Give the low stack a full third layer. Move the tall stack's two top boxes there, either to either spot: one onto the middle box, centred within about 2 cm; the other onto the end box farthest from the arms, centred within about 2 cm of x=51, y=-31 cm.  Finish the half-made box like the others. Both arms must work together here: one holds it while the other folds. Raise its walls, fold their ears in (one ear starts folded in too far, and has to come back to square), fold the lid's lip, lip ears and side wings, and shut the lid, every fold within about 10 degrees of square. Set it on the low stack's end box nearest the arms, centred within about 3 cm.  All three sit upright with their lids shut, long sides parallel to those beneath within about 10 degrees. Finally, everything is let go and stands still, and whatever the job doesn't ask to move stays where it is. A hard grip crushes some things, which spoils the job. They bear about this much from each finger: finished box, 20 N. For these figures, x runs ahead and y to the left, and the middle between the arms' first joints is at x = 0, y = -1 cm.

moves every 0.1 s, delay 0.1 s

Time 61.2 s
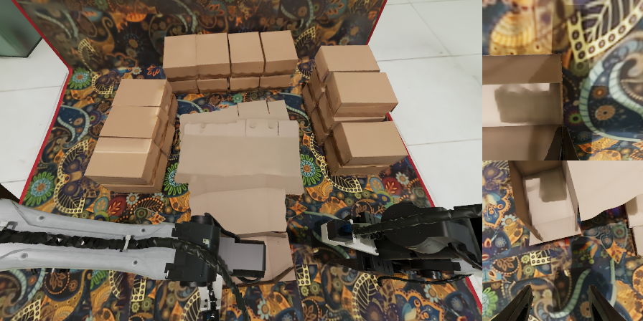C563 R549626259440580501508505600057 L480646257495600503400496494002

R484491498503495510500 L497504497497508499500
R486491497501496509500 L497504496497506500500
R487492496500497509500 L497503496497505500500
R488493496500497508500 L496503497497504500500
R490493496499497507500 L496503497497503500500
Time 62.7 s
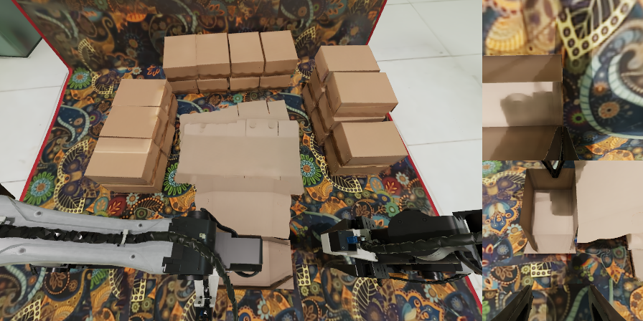C563 R545624259432573501501500600057 L480646257497600501400497503002

L498502500
L498502500
L498501500
L498501500
L498501500
L498501500
L498501500
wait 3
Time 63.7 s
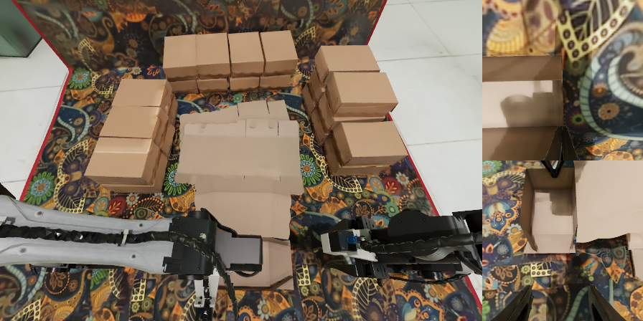C563 R545624259432573501501500600057 L480646257497600500400497503002

hold
R497499506505498503500
R494497511509496506500
R492496515512496508500
R490492517513496510500
R489491517513496511500
R489491518513496511500
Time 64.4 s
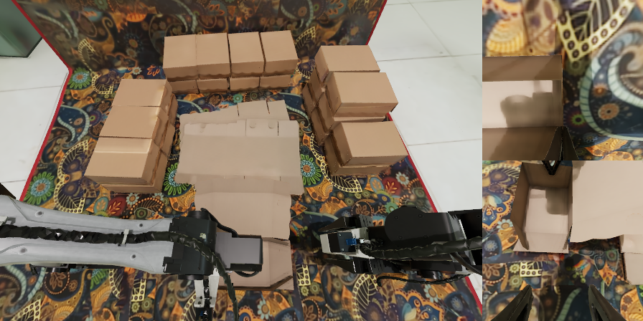C563 R545626262430571505497491600057 L480646257497600500400497503002

R489491517513496512500
R488490516513496512500
R488489515513495512500
R488487516513495512500
R488487516513495512500
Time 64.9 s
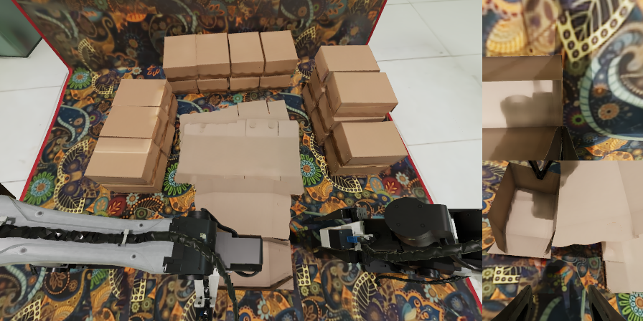C563 R543628269424564513495475597057 L480646257497600500400497503002

R488487515514495513500
R488487515514495513500
R488486515514495513500
R487484516514495513500
R487483515514495513500
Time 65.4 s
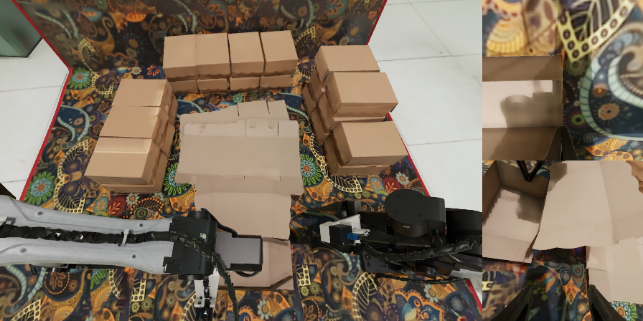C563 R542629274419556518495463593057 L480646257497600500400497503002

R488483516515494513500
R488483516515494513500
R487478517517495515500
R485472517519494518500
R479475523520496518500
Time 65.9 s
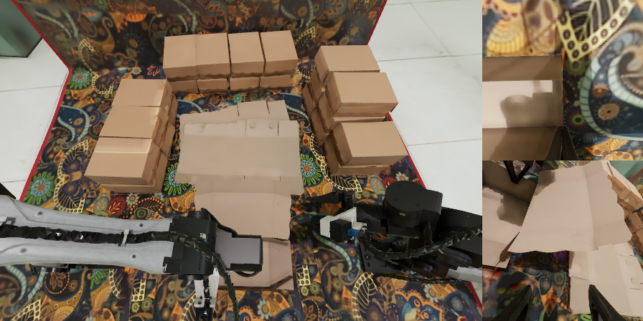C563 R539628281413544523496448585057 L480646257497600500400497503002

R475480530521498517500
R472493522512500510500
R472497514506501505500
R479484504504502505500
R485474499504502505500
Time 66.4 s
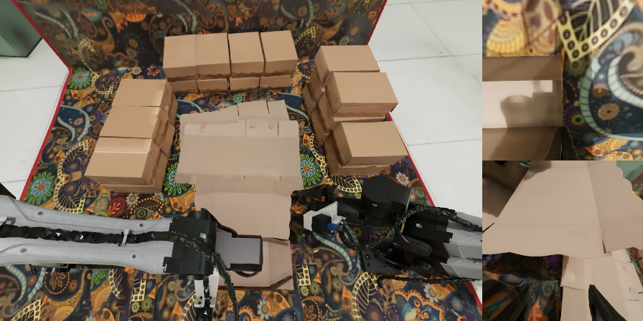C563 R534636286413544523493443582057 L480646257497600500400497503002

R486462499504504507500
R486462498503504507500
R484468498501504505500
R483473500501504505500
R484477502501504504500
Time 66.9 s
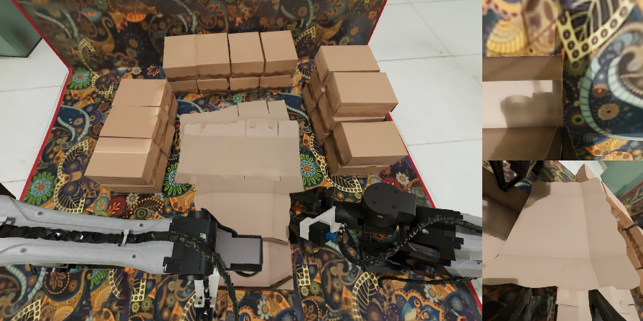C563 R528627282411539523494439579057 L480646257497600500400497503002

R486480503501504504500
R487481504500503505500
R487481504500502505500
R486482504500502505500
R485481503501502506500
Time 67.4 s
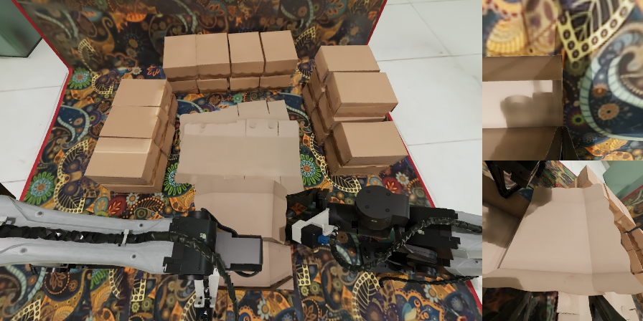C563 R525627281412541523493440579057 L480646257497600500400497503002

R487480504501502507500
R490478505501502507500
R491476506501502508500
R491476506501502508500
R492478505501502507500
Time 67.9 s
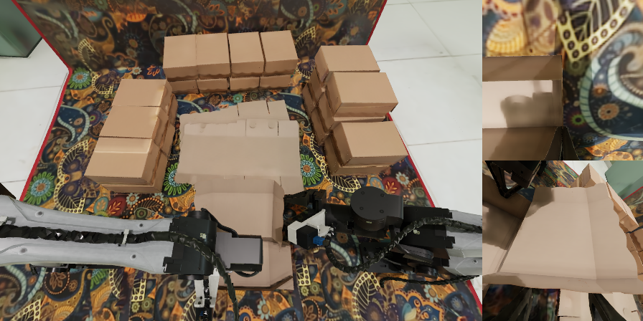C563 R523627281412542523492440579057 L480646257497600500400497503002

R492478506501503507500
R493480505501502507500
R496486504501502505500
R498493502501501503500
R500497501
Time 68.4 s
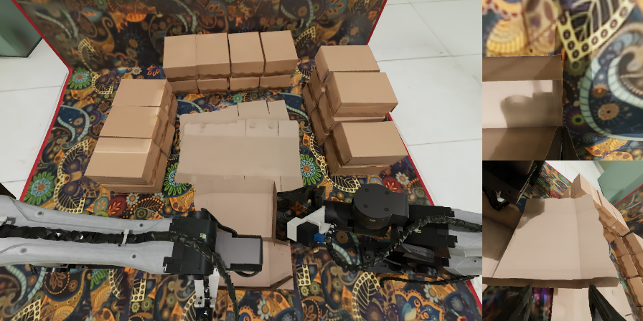C563 R521622282410536524496439579057 L480646257497600500400497503002

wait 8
R500502499
hold
hold
hold
hold
hold
hold
R500502500
R499501500
R500505498499499498500
R501509496498498496500
R516513496495499496517
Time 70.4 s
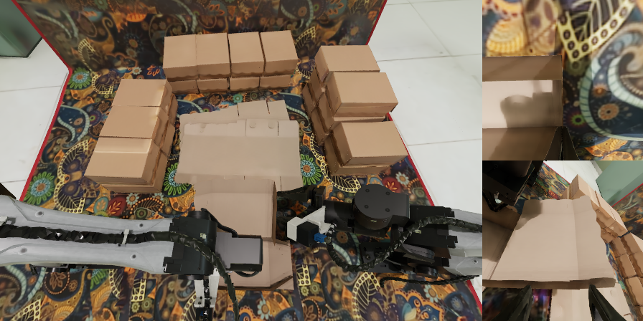C563 R521622282410536525497439579057 L480646257497600500400497503002

R530517496493501495517
R538520495491501495509
R534526488485503495506
R527532480478505494506
R520535473474505493506
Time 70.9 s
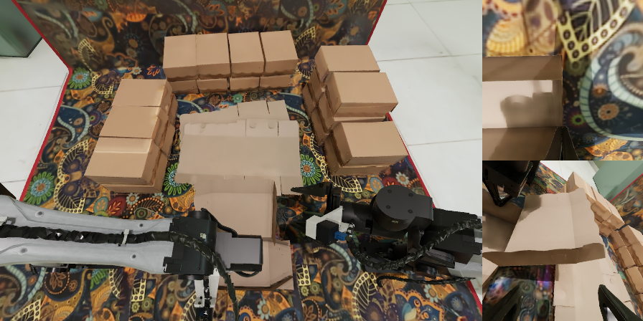C563 R530622281410535525501444583077 L480646257497600500400497503002

R516534471473505493500
R515534473473506492506
R515534473474506493500
R515532473474506493506
R514531474474506494500
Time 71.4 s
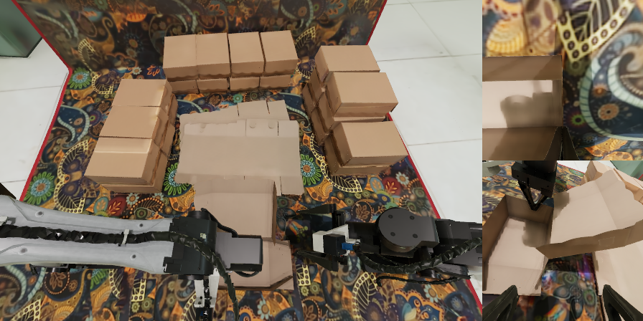C563 R533630267411543513500470596085 L480646257497600500400497503002

R511524485481506494500
R510522487485505495500
R509519487487504495500
R509520484489502495500
R508517489491502495500
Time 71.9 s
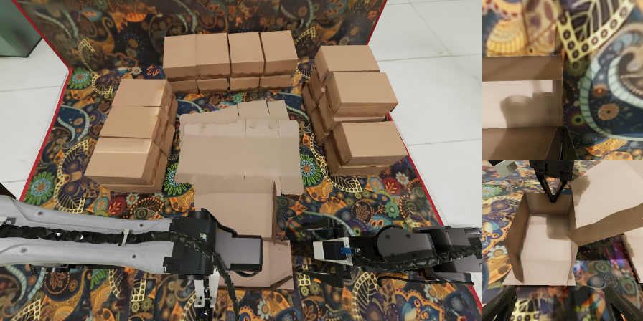C563 R535635259413548505501492600088 L480646257497600500400497503002

R505517494494502494505
R502517498496502492505
R501518497498501491500
R498512497498501493500
R494504496499500496500
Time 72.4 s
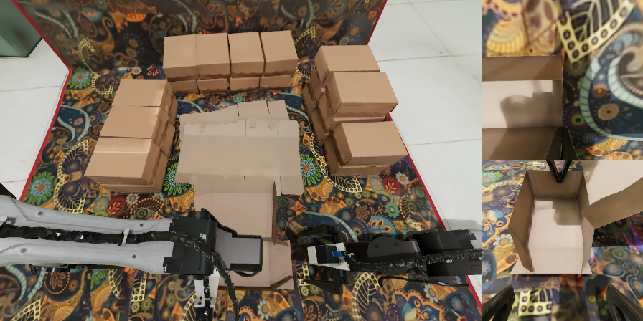C563 R537642256418557502501498600092 L480646257497600500400497503002

R491499497499501497500
R492496497
R494494499
R496494501
R497494502
